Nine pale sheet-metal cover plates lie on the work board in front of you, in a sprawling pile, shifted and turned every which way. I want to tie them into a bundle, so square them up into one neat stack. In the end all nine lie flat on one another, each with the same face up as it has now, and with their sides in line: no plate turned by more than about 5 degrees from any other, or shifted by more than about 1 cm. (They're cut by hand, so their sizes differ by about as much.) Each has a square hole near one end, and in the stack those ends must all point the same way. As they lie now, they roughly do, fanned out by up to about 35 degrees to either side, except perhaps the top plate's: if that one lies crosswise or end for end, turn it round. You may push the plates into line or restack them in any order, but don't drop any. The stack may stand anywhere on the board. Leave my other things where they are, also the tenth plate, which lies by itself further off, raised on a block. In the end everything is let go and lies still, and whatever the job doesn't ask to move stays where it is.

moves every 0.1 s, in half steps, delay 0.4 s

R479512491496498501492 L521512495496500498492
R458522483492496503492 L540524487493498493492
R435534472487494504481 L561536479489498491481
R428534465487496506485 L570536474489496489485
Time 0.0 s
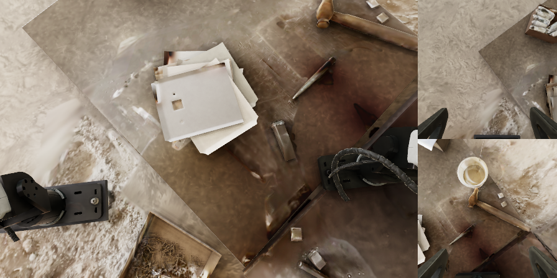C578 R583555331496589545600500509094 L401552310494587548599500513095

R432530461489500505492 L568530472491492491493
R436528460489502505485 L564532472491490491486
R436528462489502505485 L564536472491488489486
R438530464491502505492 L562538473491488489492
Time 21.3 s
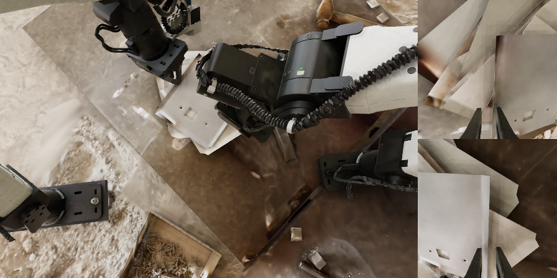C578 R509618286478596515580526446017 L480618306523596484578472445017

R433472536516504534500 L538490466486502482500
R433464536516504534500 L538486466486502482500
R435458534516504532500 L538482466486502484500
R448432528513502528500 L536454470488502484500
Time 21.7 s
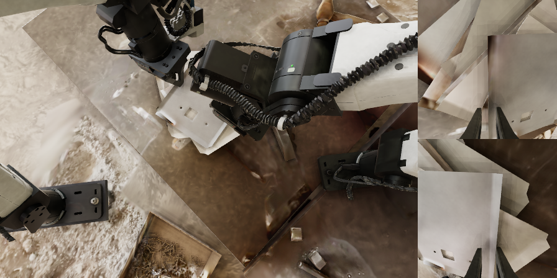C578 R508618287478596515580527446017 L481618305523596484578472444017

R448404528513502528500 L536426470488502484500
R435394540513500526500 L521418480488500484500
R421388555513496528500 L505416493490496485500
R398402572514492530500 L481430506490492483500
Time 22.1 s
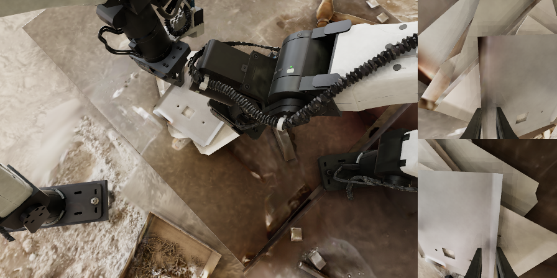C578 R506618287476596517579529446017 L482618305524596484578471444017

R381422582514486530500 L466442514492492483500
R373438585512482530500 L458452517490492485500
R393440563512484530500 L484456500492498485500
R394440561512482532500 L486456502492498483500
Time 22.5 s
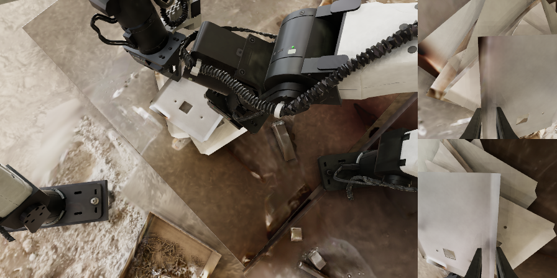C578 R505612290478596517579528445017 L480613307524596483579471446017

R389440565510480531500 L481458506492498483500
R373438579510478531500 L464458516492496485500
R367438584512478532500 L457460521490494485500
R367440578512476532500 L459464519490494485500
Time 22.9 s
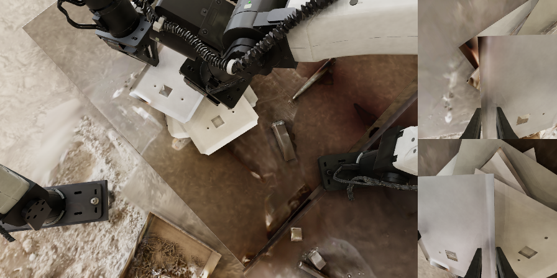C578 R495611298477596517581528449017 L469612313525596485583471453018

R368440574510474531500 L462472515486496486500
R386440556508478531500 L482480500484498486500
R386442556508478529500 L482482500484498486500
R382442556508476529500 L478482501484496486500
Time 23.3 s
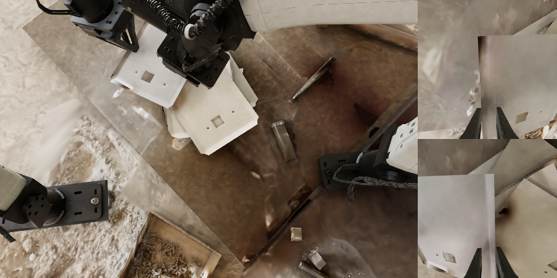C578 R485610307477596516584528454017 L458610321527596489586471458018

R371442567508474531500 L467480510484494486500
R386444554508476533500 L482480502484496486500
R389444553506476531500 L488480501484498484500
R387442552504476529500 L486480502482498484500
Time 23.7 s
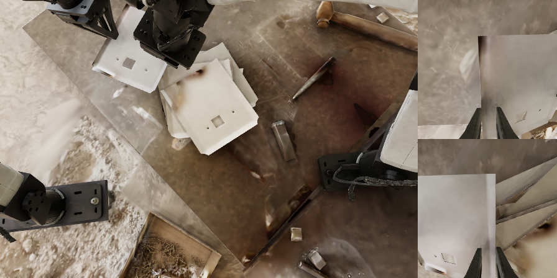C578 R476610315476596515587528459017 L448609327528596491588471462018

R382444556504476529500 L481480508482496484500
R404456544506478531500 L504490497482498484500
R432464526504482531500 L534498482480502483500
R448482514504484529500 L550520468478506483500
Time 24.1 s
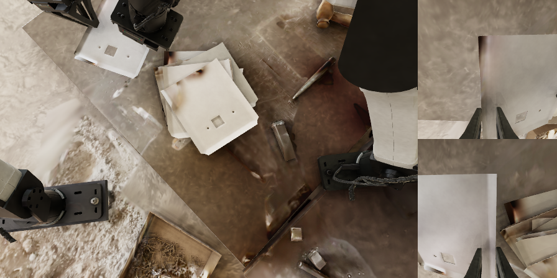C578 R466610324476596514589528465017 L438609334528596494590471467018

R448494512504486529500 L550532468480506483500
R444506509504488531500 L550538468482506484500
R442498513506490533500 L548538472486504484500
R439476517508490533500 L547524476488504484500
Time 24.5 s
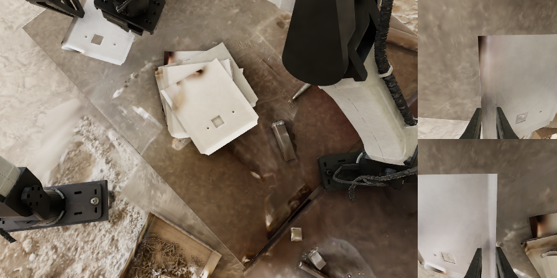C578 R459611330474596512591528469017 L431610339528596495591472471018

R439464519510492533500 L545518479490504485500
R439462521510492535500 L545516481490504485500
R439466519510492533500 L545520477488504484500
R439464519510492533500 L545522475488504484500
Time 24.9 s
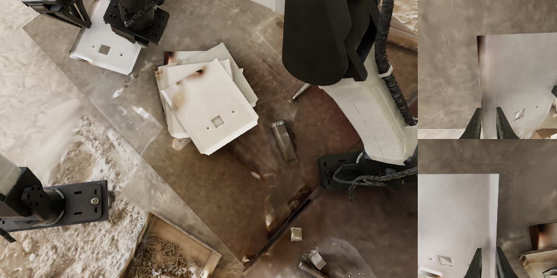C578 R460620329476597510592526470017 L431617338529595491591470472018

R439460519510492533500 L543520475488504484500
R439462519510492533500 L543520475488504484500
R437462520510492533500 L543520477488504484500
R437458518510492533500 L543514477488504484500
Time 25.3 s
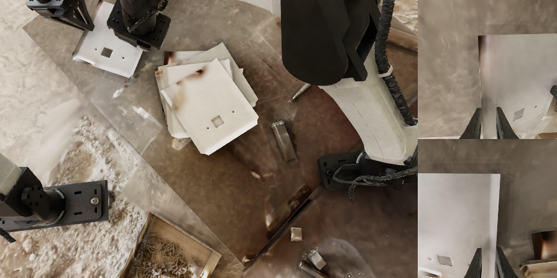C578 R460623329476596510592526470017 L432619338529595492591470471018

R437454518510492533500 L543508475488504484500
R437452518510490533500 L543504475488504484500
R437450518510490533500 L543500475488504484500
R437450518510492533500 L543500475488504484500
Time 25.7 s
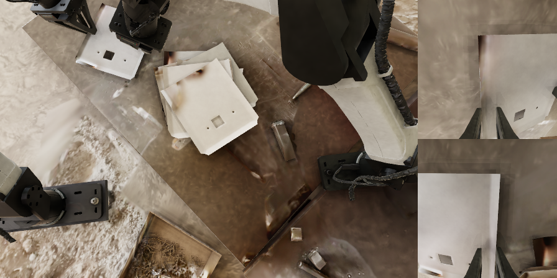C578 R460625329475596510592526470017 L432622338529595492591470471018

R437450518510492533500 L544500473488504484500
R439450519510492531500 L544500473488504484500
R441450521510494531500 L544500473486504484500
R441450521510494531500 L544498473486504484500
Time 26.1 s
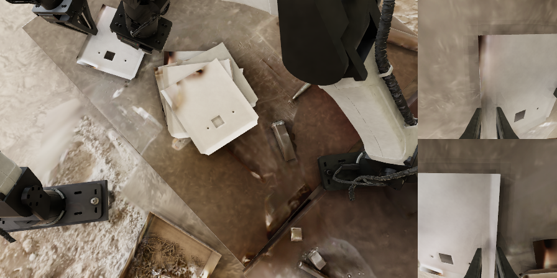C578 R460625329475596510592527470017 L432623338529595492591470471018

R441450521510494531500 L544498473486504484500
R441450519512494530500 L544496473486504484500
R441450521512494530500 L544496473486504484500
R441452519512494530500 L544496473488504484500
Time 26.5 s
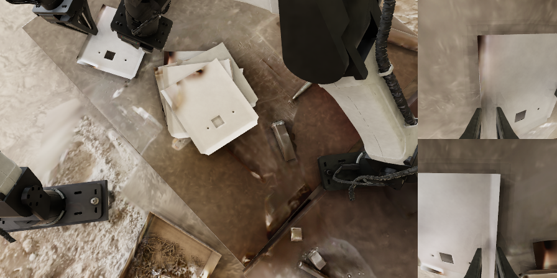C578 R460625329474596509592527470017 L432623338529595493591470471018

R441458521512496530500 L546502473488506484500
R443462523510498530500 L550508474488506484500
R443468523510500530500 L552512474488508484500
R443472523510500530500 L554516474488508484500
R443472523510500530500 L554514474486508484500
R440470525510500530500 L552512474488508484500
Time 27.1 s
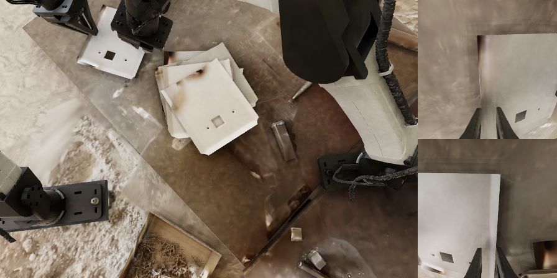C578 R460625329474596509592527470017 L432623338529595493591470471018

R438470527510500531500 L549512476488508484500
R438468527510500531500 L549506476488508484500
R437468524510500531500 L548504474488508484500
R437470522510500530500 L548500472488508484500
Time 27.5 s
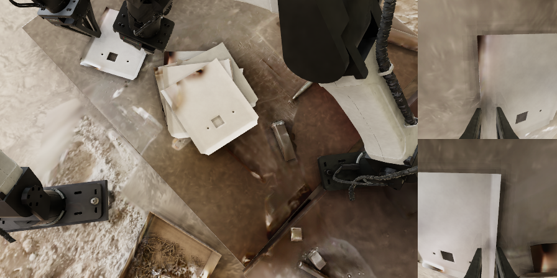C578 R461626329475596508592526470017 L432626339529595492591470470018

R437468522510500530500 L548498472488506484500
R437468522510500530500 L548498472488506484500
R437468522510500530500 L548498472488506484500
R437468522510500530500 L548498472488506484500
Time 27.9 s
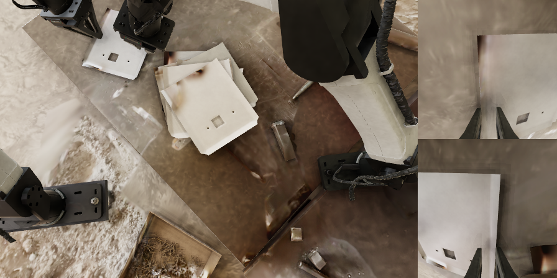C578 R461626330475596508591527470017 L433627339529595492591470470018

R437468522510500530500 L548498472488506484500
R462476513507500523500 L528496483491506489500
R485482504506500515500 L507496493495504493500
R511488495503500506500 L488494502497502496500
R534486488498500498500 L470492512500498500500
R532472488497502496500 L470474512500500504500
R528458485495504491500 L474454511499500508500
R530436484495500491500 L482436502499498508500
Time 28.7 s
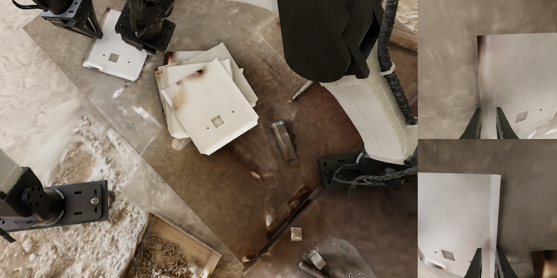C578 R461628330473596509591528470017 L433627339529595492590470469018

R532412482495498493500 L487426492497496508500
R532394482497496496500 L490418483497492508500
R532382482496494498500 L492402485501490508500
R534392482497492496500 L494400487505488509500
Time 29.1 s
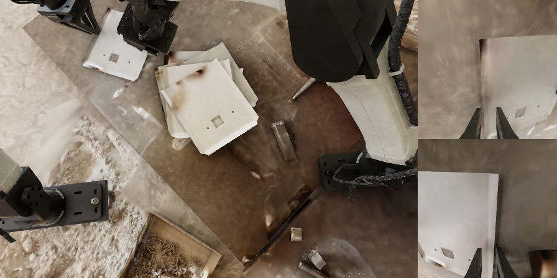C578 R462627329472596510591529470017 L432624341530595492589469468018

R541412481497492496500 L497408490505488509500
R562440471495484491500 L516432470505480509500
R581460462493474491500 L532452450503472508500
R586472458493472491500 L533464444503470506500
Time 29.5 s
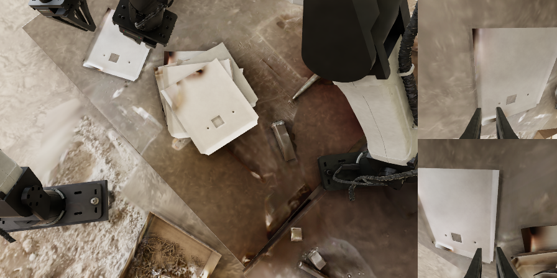C578 R463618329472596510591529471017 L432618338530595489590468470018

R582476460495470493500 L538470454507466507500
R573476461496466498500 L539474464511460505500
R565476464498466500500 L538478468511460505500
R565474464498466502500 L544476469514460504500
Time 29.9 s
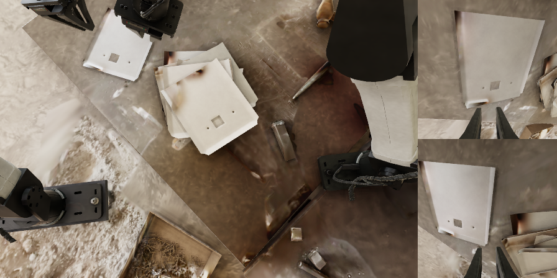C578 R469611326473596507593528478017 L437612331529595489592469476018

R565474464498464502500 L548476472516458504500
R563476463498466502500 L546478471514458504500
R563476461498464502500 L548478472514456504500
R563478460498464502500 L548478474514454504500
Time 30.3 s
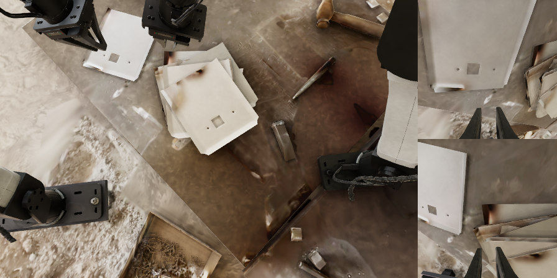C578 R479612322475597502596525491017 L444611320529595491595471489018

R561480461498464500500 L543480475514456504500
R561480459498464500500 L543480475516454504500
R564482458496464500500 L545482477515452506500
R564484456496466500500 L543484479515452506500
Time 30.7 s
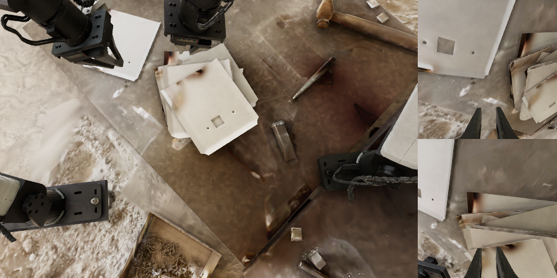C578 R487611318474597498596526505017 L454610309529596495596471503018

R566482456496464500500 L547482482516452504500
R566484454494464499500 L547482482518448504500
R564484452494464499500 L546482484518450504500
R567486448492464497500 L548480484518448502500
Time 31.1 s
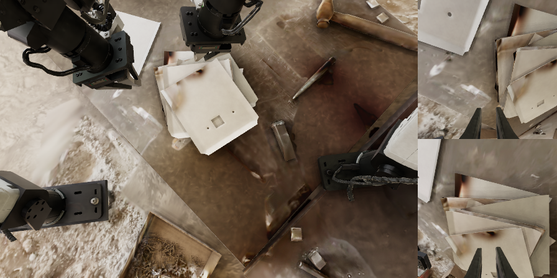C578 R495611314474597495594526521017 L464610299529596497595472517017

R567488446492464497500 L548480488518448502500
R565488446493466495500 L545480492518448500500
R559490451491474495500 L532480506518456498500
R552496454489478495500 L526486515518460498500
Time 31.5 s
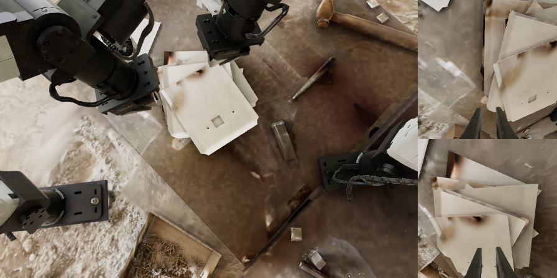C578 R502610311474596492589527536017 L474610289526596501592475530017

R550502456489482493500 L522490519518464498500
R548504456489484493500 L524494515518468498500
R541506461489488495500 L515504522518474498500
R532506468491492495500 L506510531516478498500
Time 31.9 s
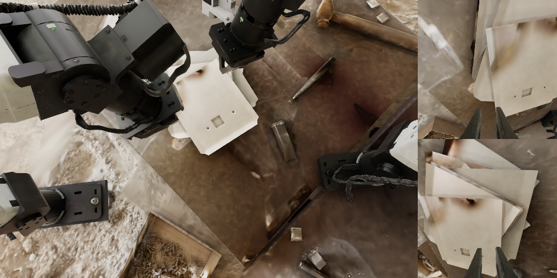C578 R507610307474596490583527548017 L481611281524597504587477543017

R526508473490496497500 L500514534516482500500
R521508474490498497500 L502512534516486500500
R519510478492498499500 L502510534516488500500
R519510480492498499500 L504510535516490500500
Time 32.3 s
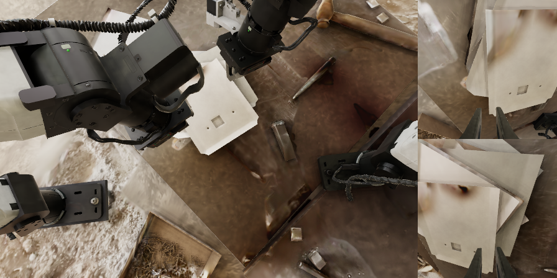C578 R511612305477596487580526553017 L484611279524597508583476550017

R519510480492498497500 L502506534516490498500
R517504480490498497500 L502500534516490498500
R517502480490498497500 L502496534516490498500
R519502478490498497500 L504492535516490500500
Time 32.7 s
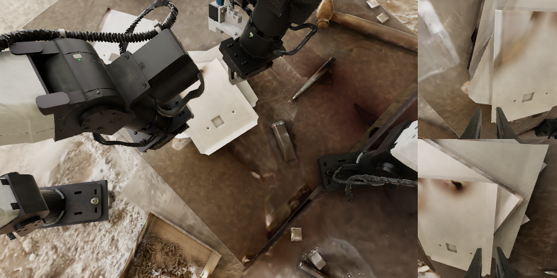C578 R512615304477597487580526554017 L484615279523597508582476552017

R519502478491498495500 L502492534516490500500
R521502476489498495500 L500492532516490500500
R521500476489498495500 L501492528514490500500
R519500478491500495500 L499492522510492499500
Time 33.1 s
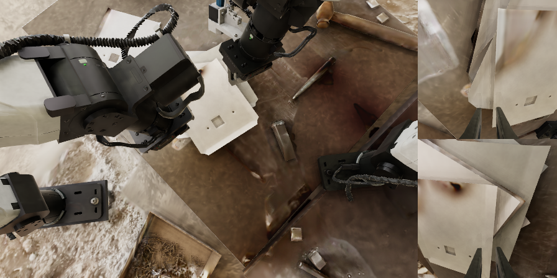C578 R511615304476596487580526554017 L484616279524597508582476552017

R519500480493500495500 L500494514506494501500
R514498484495500495500 L501494508
R509494491 L501494504
R502492496 L504494502
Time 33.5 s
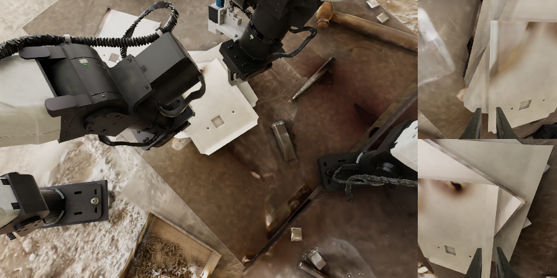C578 R512616304476596486579527554017 L485616281523596513581473553017

R500492500 L504494500
R498494502 L504496500
R498496502 L504496500
R498498502 L504496500
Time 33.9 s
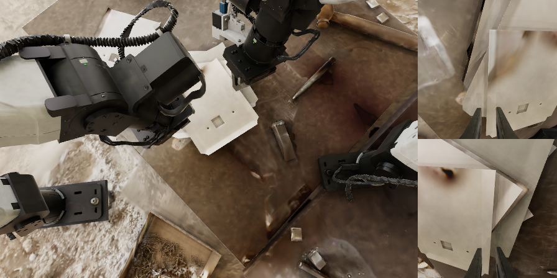C578 R514616302479596483580527554017 L484616282522596516580473554017

L502496500
hold
hold
hold
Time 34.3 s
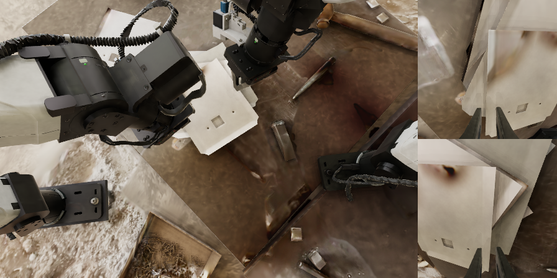C578 R514616301479596483580527554017 L484616283522596516580473554017

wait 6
R500506502500504500500 L500508500500504500500
R502512502500506502500 L500514500500508498500
R502516500500508502500 L500520500500510500500
R502516500500508502500 L498520500498510500500
R500518502500508502500 L499526496498508500500
R496520503502506502500 L499528496498506500500
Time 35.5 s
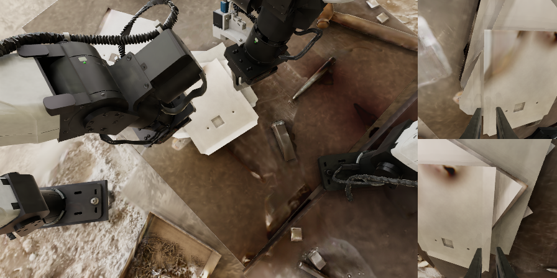C578 R514616301479596483580527554017 L485615283523596516580472553017

R498520504 L499528494
R498516504 L499526494
R498512504 L497520494
R498510504 L497518494
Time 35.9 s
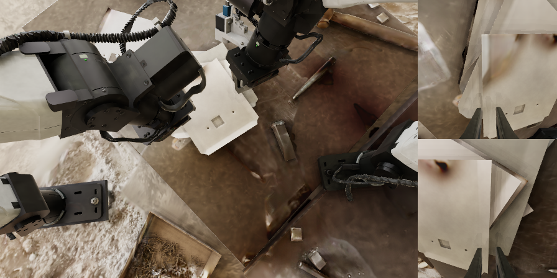C578 R515617301479596483581527552017 L485616284523596516581472552017

R498510504 L497518494
R498510502 L497518494
R500510502 L499514496
R500510500 L500508498
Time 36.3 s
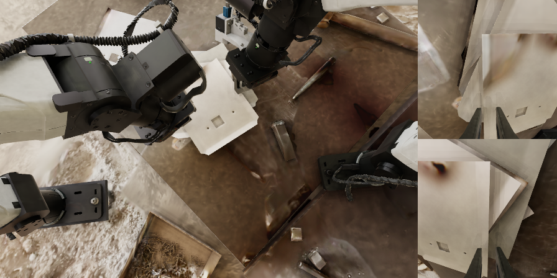C578 R515618301478596484581527552017 L485617284523596516581472552017

R500506502
R500504500
R502504500
R502504500
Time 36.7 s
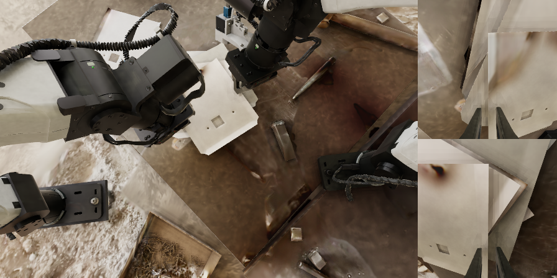C578 R514619301477596484581528551017 L484619283523596515582473551017

R502504498
R502504498
R502504500
R502504500
R502504500
R502504500
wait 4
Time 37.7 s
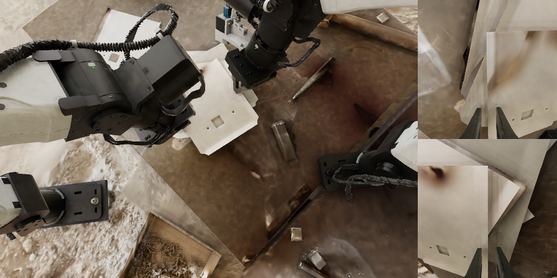C578 R514619301477596484582528551017 L485619283523596515582472550017

R494500497 L506498503
R489498495 L511496507
R483498490 L517496510
R479498489 L523496513
R475496489497498506500 L534490520505500491500
R471494488497496510500 L541486525512500483500
R462490485494494517500 L560476538517500474500
R450486480493492521500 L569468543520500468500
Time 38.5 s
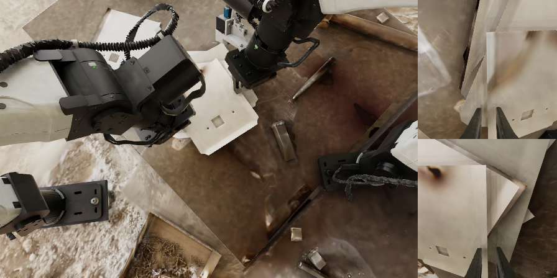C578 R514619301477596484582528550017 L485619283523596515582473550017

R456482482496492520500 L564462540518500470500
R456478482494492519500 L564454540518500472500
R456454480494492519500 L562428538518500472500
R456428480494492519500 L562404538518500472500
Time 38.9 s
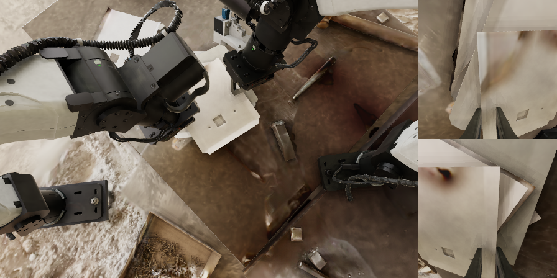C578 R513619300476596483582529549017 L487619284525595516581470550017

R445418489496498520500 L546396550519506474500
R432416498497502522500 L531392560519512474500
R414428508499512524500 L511404576522524472500
R404442512497518522500 L500416583522532472500
R400456514496520520500 L496426584521538474500
R395466515496522520500 L492434582521544476500
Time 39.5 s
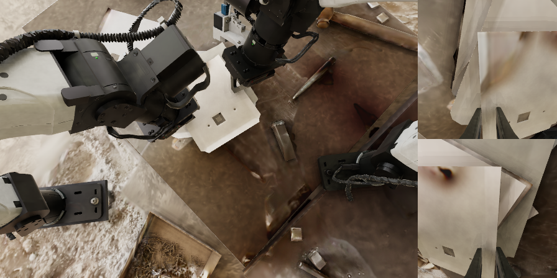C578 R512616301477596483583529548017 L486617286524596515582472550017

R393466517498524520500 L492436582521548478500
R393464519502524520500 L492440578521548480500
R388462526503526521500 L491448575519550480500
R381460530505526523500 L487456573514552482500
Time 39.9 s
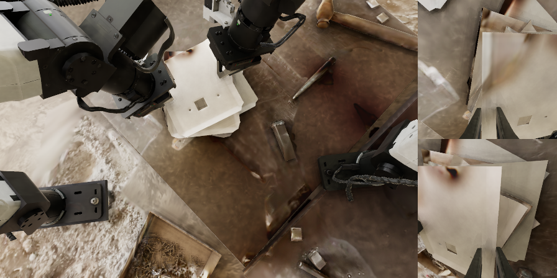C578 R505611306473595486587531539017 L476614294526596512586471543017

R383460532507526523500 L488460565510550483500
R379458535507528525500 L486462563508552483500
R375456537509530525500 L481464558506552483500
R375456537509528525500 L482466550504550482500
